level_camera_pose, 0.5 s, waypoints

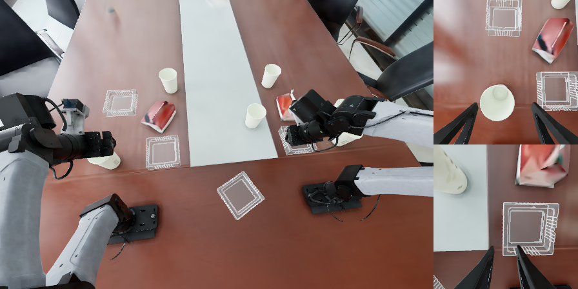R 311 526 294, 1 95 30, 99 -6 15, 37. L -326 470 222, -7 88 48, 99 1 14, 87. Camera 597, 6 89 44, 100 -6 0
R578632324501595530599494515037 L418618305493588548599501514087

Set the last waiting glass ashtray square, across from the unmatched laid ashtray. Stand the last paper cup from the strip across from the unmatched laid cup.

R552629295483592534589499546038 L463613320510585552598500481088
